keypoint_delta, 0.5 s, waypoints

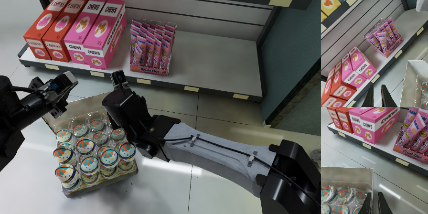R -93 521 369, -33 48 81, 92 -2 38, 12. L -222 459 381, 52 22 83, 61 58 -53, 13. Camera 641, 3 83 56, 100 -4 0

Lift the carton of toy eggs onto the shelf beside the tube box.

R490498494502496504511497505 L500500500498497502503502498
